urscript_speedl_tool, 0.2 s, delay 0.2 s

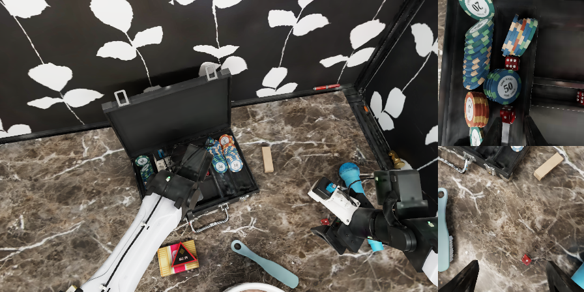R 236 655 176, -42 84 33, 63 1 78, 76. L -114 728 256, -24 91 34, 89 7 45, 26. Camera 766, 0 88 48, 100 0 0

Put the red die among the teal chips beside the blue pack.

speedl(in_tool([0.000, 0.000, 0.000, 0.00, 0.00, 0.00]), a=5) # right
rq_move(45) # right
speedl(in_tool([-0.001, -0.001, 0.002, -0.02, 0.01, -0.01]), a=5) # left
rq_move(186) # left
